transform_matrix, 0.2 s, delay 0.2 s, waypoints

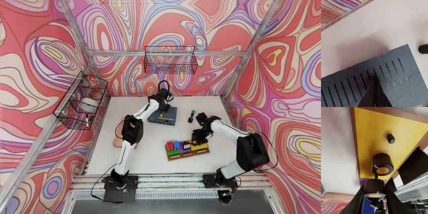R 227 -177 67, -10 31 -95, -94 -34 0, 39. L 490 18 118, 41 -26 -87, -53 -85 0, 0. Camera -121 64 886, 64 -1 -77, -1 -100 0
right matrix: 0.319 -0.942 -0.104 0.227 -0.891 -0.335 0.306 -0.177 -0.323 -0.005 -0.946 0.067; gripper: 0.039
left matrix: 0.741 -0.530 0.412 0.490 -0.464 -0.848 -0.257 0.018 0.485 0.000 -0.874 0.118; gripper: 0.000

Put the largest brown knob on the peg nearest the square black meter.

right matrix: 0.313 -0.943 -0.115 0.225 -0.893 -0.334 0.302 -0.178 -0.323 0.008 -0.946 0.065; gripper: 0.022
left matrix: 0.774 -0.512 0.373 0.488 -0.463 -0.859 -0.219 0.024 0.432 -0.003 -0.902 0.088
